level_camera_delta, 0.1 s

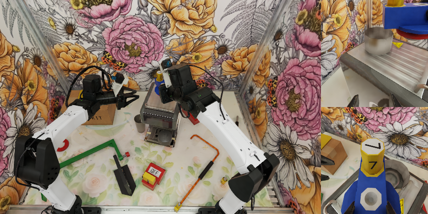R 16 511 521, -35 54 77, 91 1 41, 32. L -120 583 555, 90 23 36, 38 -2 -93, 37. Camera 883, 0 77 64, 100 1 0

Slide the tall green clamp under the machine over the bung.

R508477544508533501468 L501493496502503499501
